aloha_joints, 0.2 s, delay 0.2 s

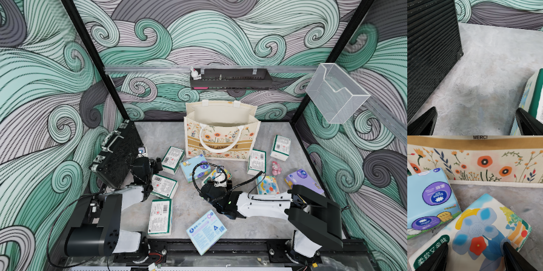R joints 64 104 51 -2 46 48, 282 -12 63, 83 4 -56, 3 -100 -3, 67. L joints 1 85 25 31 -14 -5, 379 344 82, 85 23 -47, 25 -97 -3, 94. Camera -58 59 802, 65 0 -76, 0 -100 0
[0.019, 1.482, 0.435, 0.538, -0.238, -0.088, 1.00, 1.118, 1.812, 0.886, -0.039, 0.802, 0.832, 0.72]

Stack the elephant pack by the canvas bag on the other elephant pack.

[0.019, 1.482, 0.435, 0.538, -0.238, -0.088, 1.00, 1.121, 1.798, 0.896, -0.165, 0.747, 0.848, 0.71]
